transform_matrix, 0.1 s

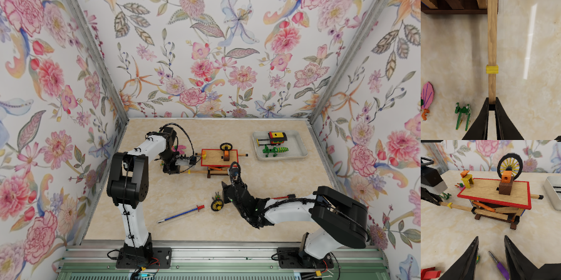R 275 -20 89, 84 30 -45, 30 -95 -8, 40. L 355 210 51, 0 -22 -98, -100 2 0, 10. Camera -137 60 876, 64 -1 -77, 0 -100 1
right matrix: 0.456 0.298 0.839 0.275 0.065 -0.951 0.302 -0.020 0.888 -0.083 -0.453 0.089; gripper: 0.040
left matrix: -0.016 -1.000 -0.001 0.355 -0.976 0.016 -0.217 0.210 0.217 -0.003 -0.976 0.051; gripper: 0.010

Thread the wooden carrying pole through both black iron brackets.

right matrix: 0.457 0.297 0.838 0.275 0.067 -0.951 0.301 -0.020 0.887 -0.082 -0.455 0.089
left matrix: -0.023 -1.000 0.001 0.357 -0.978 0.022 -0.210 0.206 0.210 -0.005 -0.978 0.051; gripper: 0.007
